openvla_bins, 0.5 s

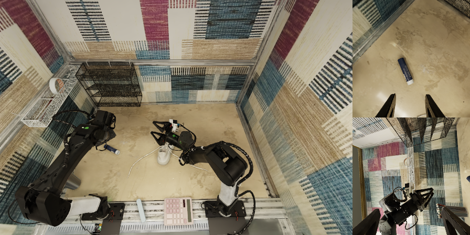R -116 58 780, -88 -46 13, -24 66 71, 85. L -377 99 784, -35 15 93, 78 -50 37, 41. Camera 884, -1 -63 -78

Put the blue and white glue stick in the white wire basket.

128 128 128 128 128 128 232 109 174 187 94 114 73 115
